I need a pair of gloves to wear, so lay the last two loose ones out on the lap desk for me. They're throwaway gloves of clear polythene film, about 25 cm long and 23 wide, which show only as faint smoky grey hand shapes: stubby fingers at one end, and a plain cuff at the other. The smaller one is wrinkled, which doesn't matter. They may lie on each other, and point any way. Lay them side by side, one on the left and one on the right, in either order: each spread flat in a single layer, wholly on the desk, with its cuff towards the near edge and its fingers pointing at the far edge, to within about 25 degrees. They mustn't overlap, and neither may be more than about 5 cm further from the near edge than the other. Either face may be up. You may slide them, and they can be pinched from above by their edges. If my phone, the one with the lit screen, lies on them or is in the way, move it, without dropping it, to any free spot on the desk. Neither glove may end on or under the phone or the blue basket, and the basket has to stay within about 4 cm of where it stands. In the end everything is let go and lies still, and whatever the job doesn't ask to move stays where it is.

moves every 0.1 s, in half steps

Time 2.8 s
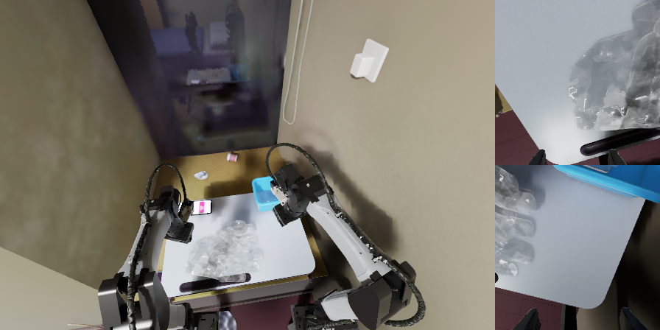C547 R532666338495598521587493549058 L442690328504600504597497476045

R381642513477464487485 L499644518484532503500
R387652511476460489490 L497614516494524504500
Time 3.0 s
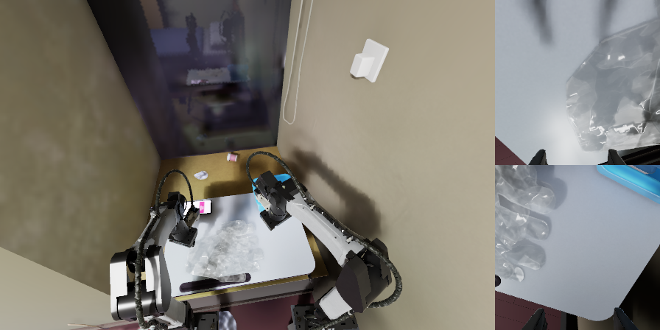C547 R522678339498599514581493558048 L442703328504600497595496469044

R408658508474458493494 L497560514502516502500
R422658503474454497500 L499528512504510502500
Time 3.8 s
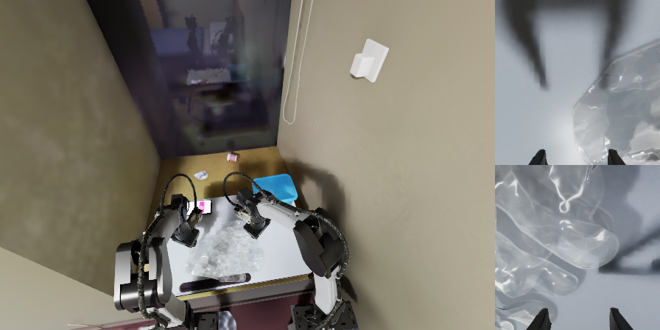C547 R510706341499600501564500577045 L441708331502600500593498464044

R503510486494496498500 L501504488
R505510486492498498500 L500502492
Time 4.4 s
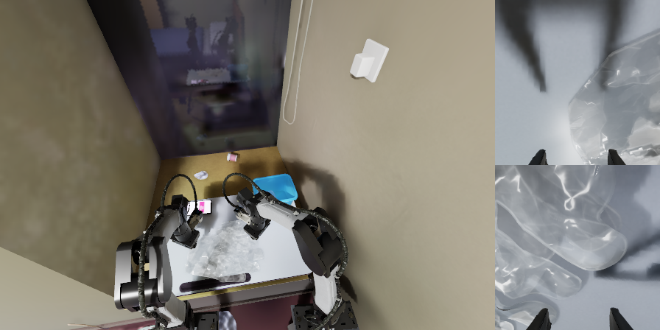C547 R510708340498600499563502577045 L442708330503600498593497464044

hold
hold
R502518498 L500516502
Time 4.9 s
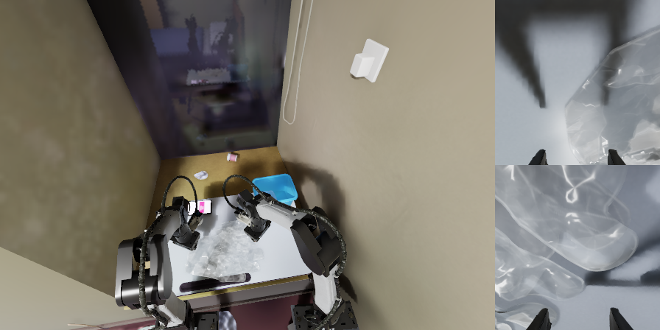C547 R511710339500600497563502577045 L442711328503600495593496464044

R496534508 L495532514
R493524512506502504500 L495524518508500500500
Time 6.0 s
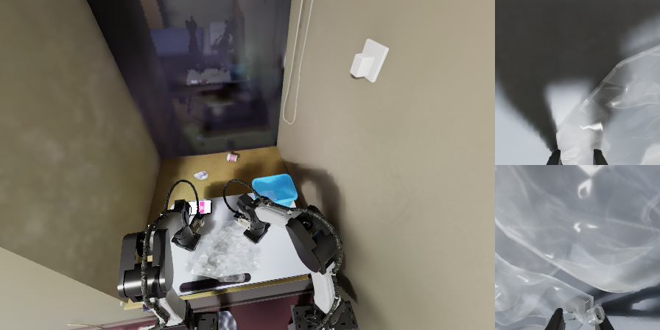C547 R509715337498600495563506578021 L442716329503600497593496463016

R505522516508502498476 L496518508504498502476
R505520516506502498483 L500520502502498500492
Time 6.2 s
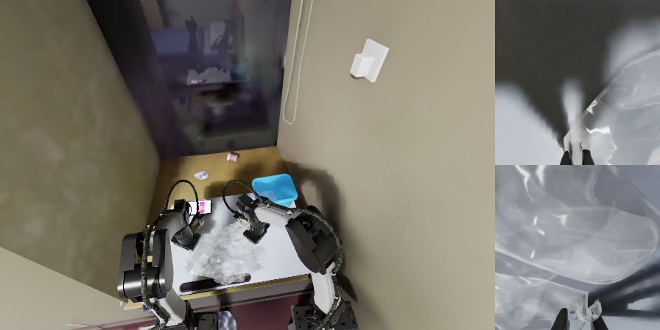C547 R509715337498600495562505578018 L441716330502600497593497463008

R505520516506502498483 L500520502502500500492
R505520516506502498483 L498520502500498500492
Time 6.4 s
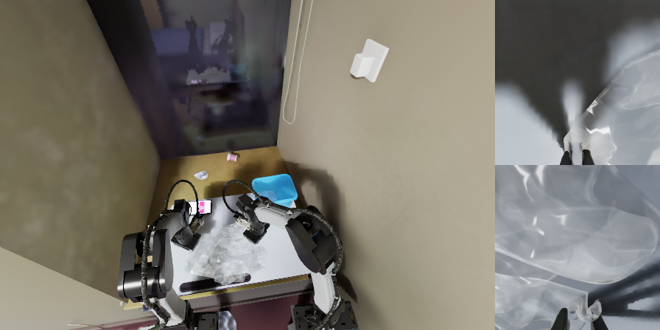C547 R509715337498600495562505578018 L441716330502600497593497463008

R505520516506502498490 L498520502
R505520516506502498490 L498520502
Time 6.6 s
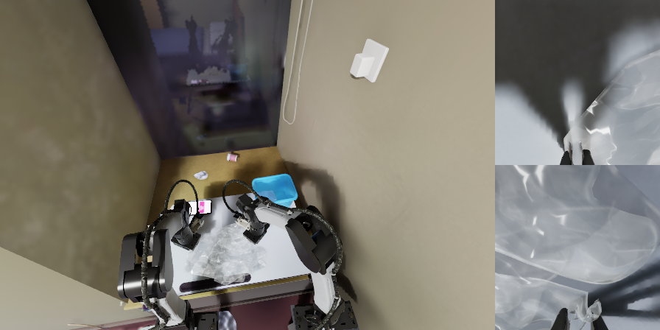C547 R509715337498600495562505578018 L441716330502600497593497464008

R507520516506502498490 L498520502
R505520516506502498490 L498518502
R505520516506502498490 L498518502
R505520516506502498490 L498520502
R507520516506502496490 L498520502
R507520516506502496490 L498518502
R505496514508490496490 L479496477502482502492
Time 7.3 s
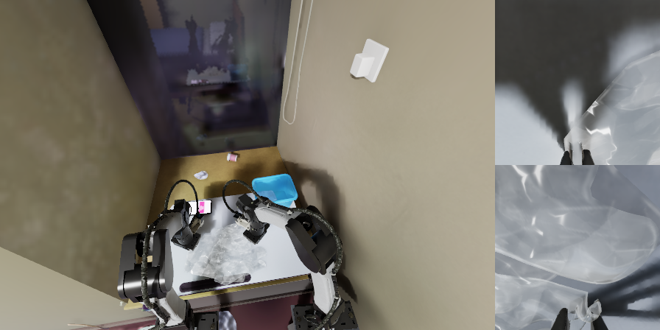C547 R509715337498600495562505578018 L441716330502600498593497464008

R505472512512478495490 L460474452502462506492
R509474522512458495490 L438474411502432506492
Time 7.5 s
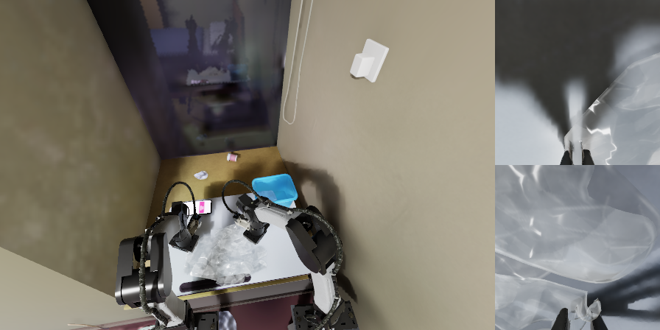C547 R509715337498600495558505581017 L439716326502600498596497472008

R512476537512446497490 L419478382500410504492
R516478541512434497484 L423484378502396504492
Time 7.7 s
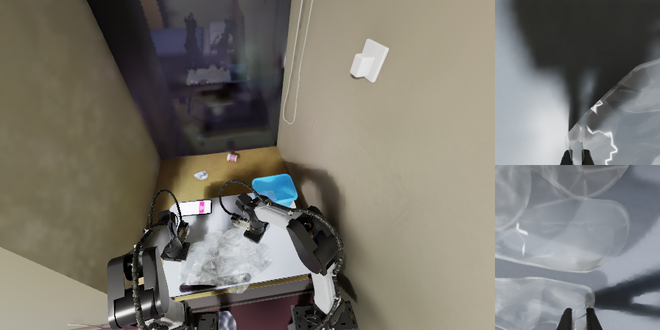C547 R509713338499600496546504589012 L433714315502600498600498496008

R516488541510428498489 L433490383502390504492
R513490533508422498489 L452492400504390504492
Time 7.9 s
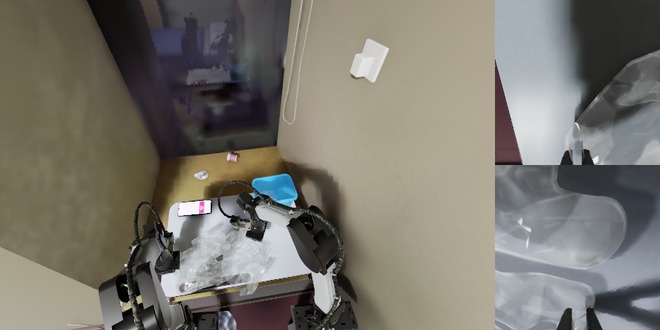C547 R510713340499600497530503595012 L428714305502600498597499524008

R505490526508416500489 L464494410504388504492
R489490520506408500490 L497494438504388504492
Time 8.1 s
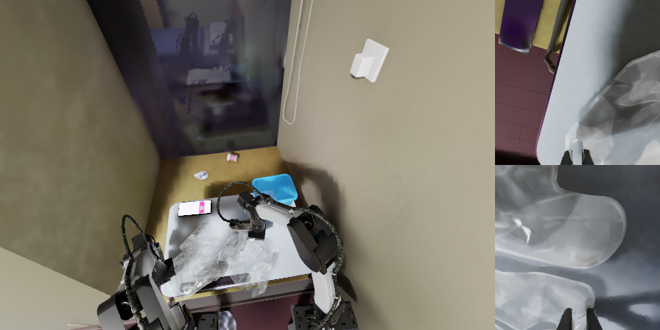C547 R510713340500600497510503599012 L425714297502600499586499550008

R473490517506402500490 L526494459502386502492
R466488541506418500490 L571494489502392502492
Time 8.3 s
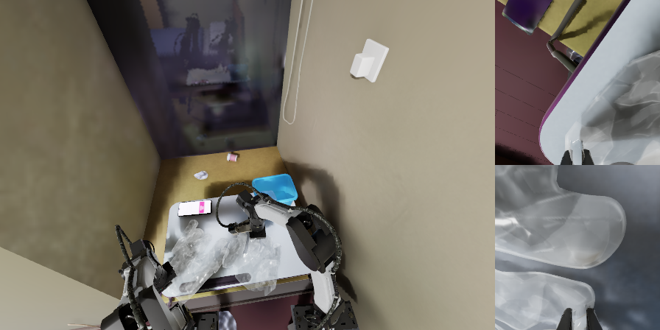C547 R509713342500600498488502599012 L428714294501600499571500570008

R463488556506434500490 L602494509502394502492
R477494563506458500490 L599500514502406500492
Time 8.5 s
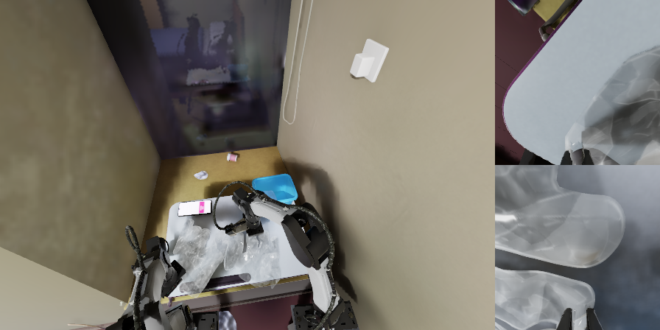C547 R505713346499600499472501596012 L437714296500600500558500581008

R494500556504474498490 L578506511500410500492
R506498536502486498490 L542506504500430500492
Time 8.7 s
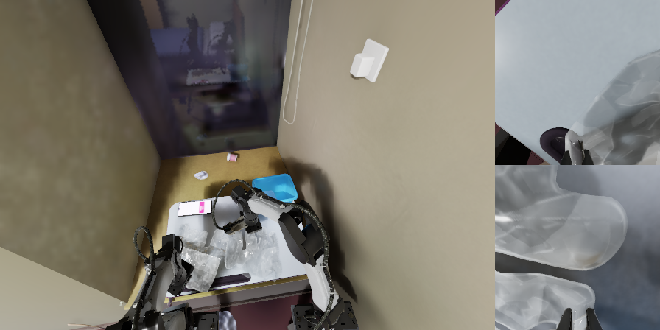C547 R504714349499600499465501594012 L443714296500600499544501590008

R509494526502494498490 L518502503502450500492
R509490518 L502498504504468500492
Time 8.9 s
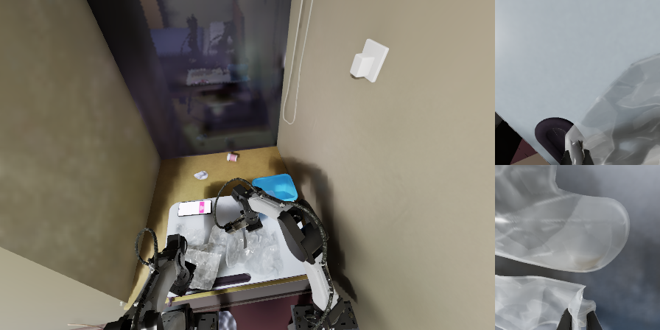C547 R504714349500600499463501593012 L445715296500600498534502594008

R505488514 L498496506504482500492
R505490516 L498496508504488500492
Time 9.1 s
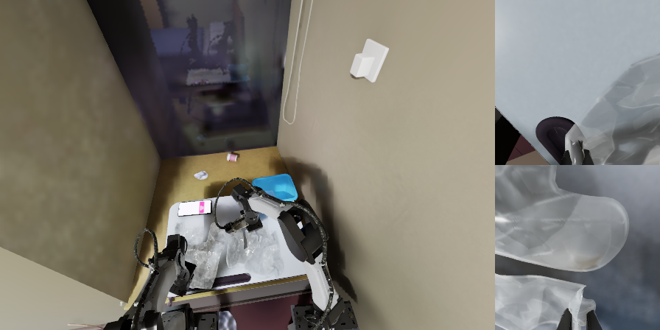C547 R504714350500600499463501593012 L445715296500600498530502595008

R505490516 L498496508504492500492
R505492514 L498496508504494500492
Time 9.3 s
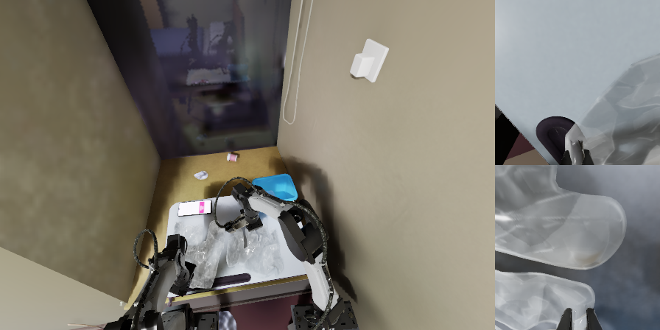C547 R504713351500600500463500593012 L445715296500600498528502596008

R504496508 L498496508
L498498506
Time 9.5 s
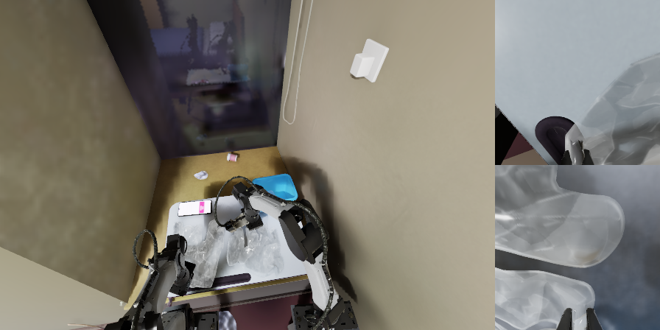C547 R505713351500600500463500593012 L445715296500600499527501596008

L500498504
L500498504
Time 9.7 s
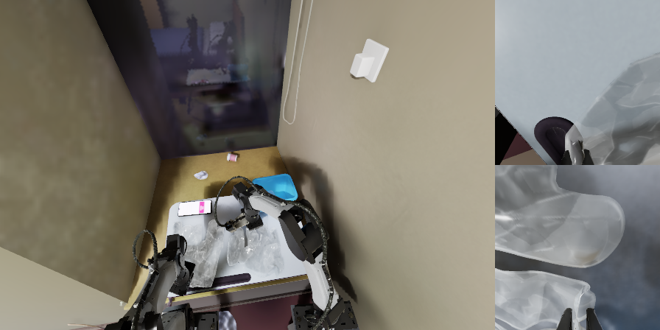C547 R505713351500600500463500593012 L444715296500600499527501596008

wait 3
R498500504500492500490 L510498504500494500492
R496500508500484500490 L518498507500488500492
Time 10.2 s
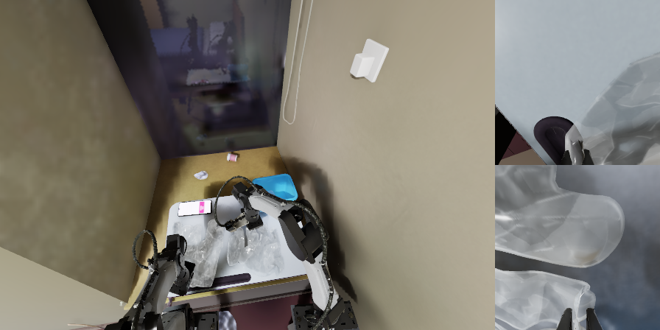C547 R505713352500600500462500592012 L445715297500600499525501597008

R496500510500476500490 L516498507500488500492
R498500510500474500490 L510498506500492500492
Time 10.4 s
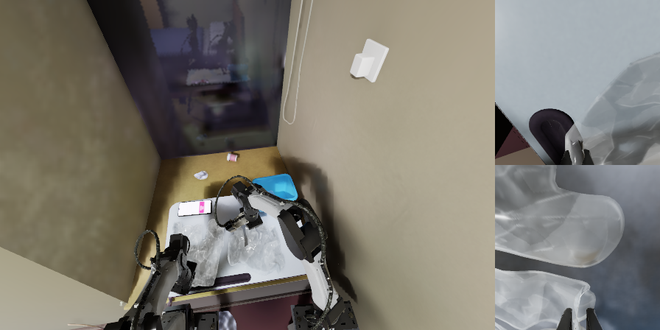C547 R504713353500600500457500590012 L446715297501600499523501597008

R500500506500480500490 L504498504
R502500502500486500490 L502500504
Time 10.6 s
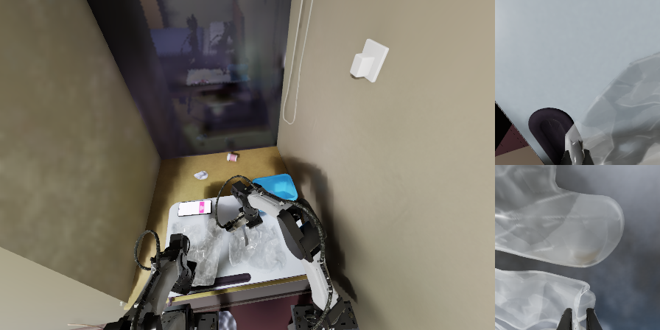C547 R504713353500600501453500588012 L446714297500600499521501598008

R504500500500492500490 L502500502
L502500502
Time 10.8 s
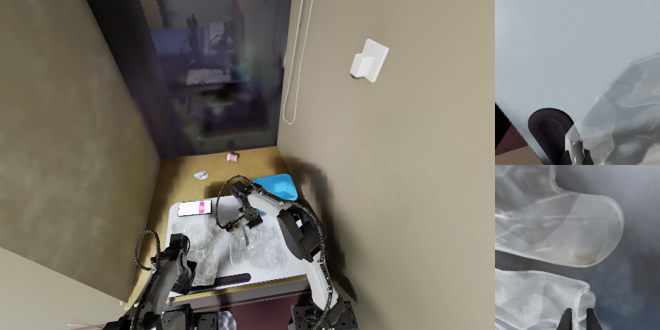C547 R503713353500600501451500587012 L446715297501600499521501598008

hold
hold
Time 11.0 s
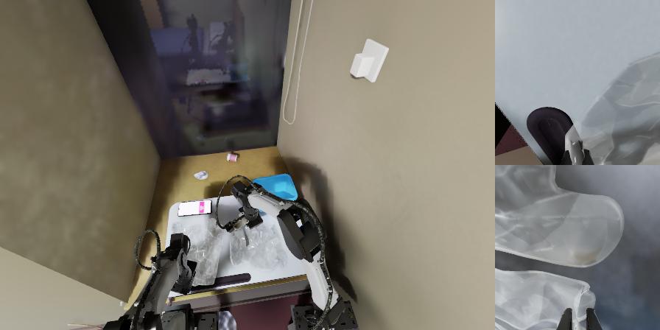C547 R504713353500600501450500587012 L446714297501600499521501598008

hold
hold
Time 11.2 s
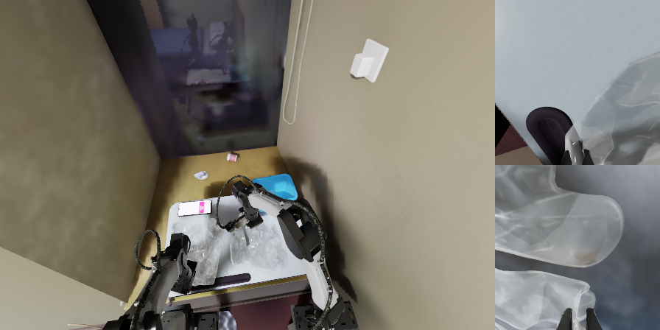C547 R504713353500600501450500587012 L446714297501600499521501598008

hold
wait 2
R500500498500502500514 L500500500500500500516
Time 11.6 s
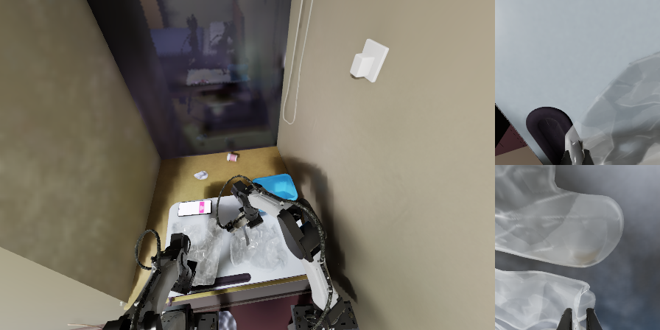C547 R504713353500600501450500587012 L446714297501600499521501598009

R500500498500502500513 L500500500500500500516
R500500498500502500510 L500500500500500500513
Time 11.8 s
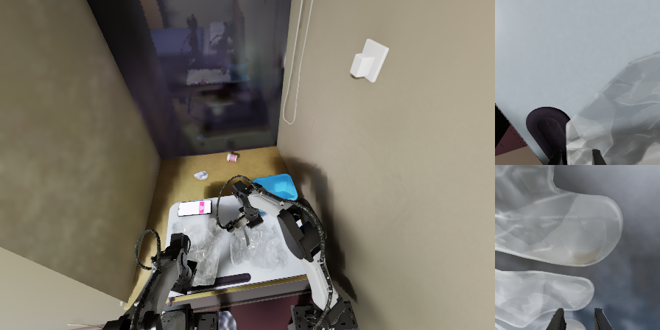C547 R504713353500600500450500587023 L446714297501600499521501598022

hold
hold
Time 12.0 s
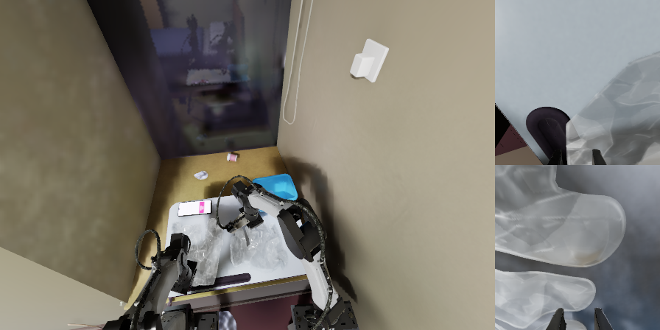C547 R504713353500600500450500587023 L446714297501600499521501598022

hold
R500480500500500500505 L500482500500500500505
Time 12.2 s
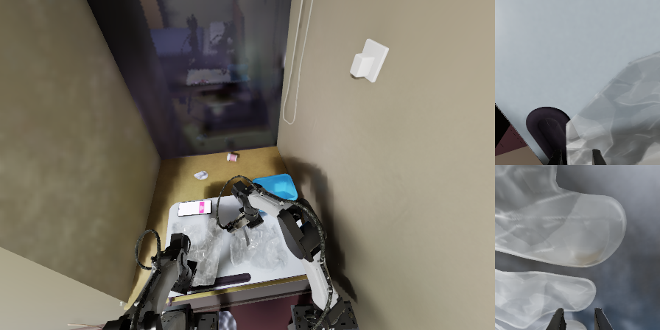C547 R504713353500600500450500587024 L446714297501600499521501598023

R500462502500500500505 L500464500500500500505
R502418500 L500428506506516500512
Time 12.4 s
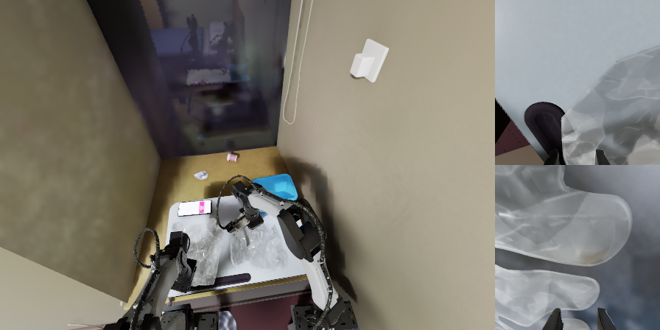C547 R505712352501600499450502587028 L446711299500600501521499598029

R502374504 L498404506510532502509
R522314501514540505514 L493366520518562505524
